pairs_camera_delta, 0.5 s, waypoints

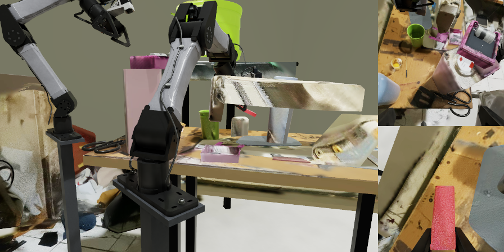R 197 -72 999, 48 73 49, 28 41 -87, 26. L -231 -298 914, 68 72 -14, -20 0 -98, 92. Camera 238, 1 -98 -20

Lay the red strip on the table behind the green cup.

R: position x=+0 y=+46 z=+6 rotation rx=-3.8 ry=+0.0 rz=+0.9 grip=-5 | L: position x=+0 y=+0 z=+0
